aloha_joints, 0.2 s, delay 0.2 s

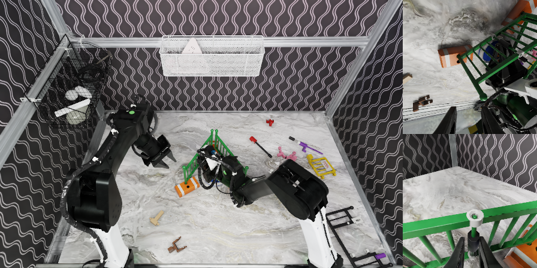R joints 42 124 56 54 -3 0, 404 68 80, 69 69 -24, 71 -71 0, 18. L joints -7 103 93 -77 31 -40, 329 173 177, -2 -50 -86, 52 -74 42, 32. Camera -125 56 891, 63 1 -78, 0 -100 -1
[-0.130, 1.805, 1.631, -1.346, 0.536, -0.696, 0.34, 0.731, 2.169, 0.985, 0.934, -0.058, -0.001, 0.19]

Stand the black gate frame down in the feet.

[-0.130, 1.805, 1.631, -1.346, 0.536, -0.696, 0.34, 0.721, 2.033, 0.808, 0.905, -0.076, -0.020, 0.19]
